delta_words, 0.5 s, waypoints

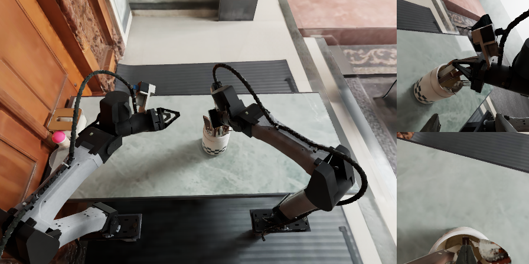R 78 689 493, -23 74 64, 94 0 34, 2. L -76 585 407, 80 34 49, 56 -72 -41, 56. Camera 892, 1 86 51, 100 -1 0

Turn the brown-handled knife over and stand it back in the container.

R right 8 up 84 near 14 tipaway 4 ccw 2 tipleft 4 close 2 L right 0 tipaway 0 close 1
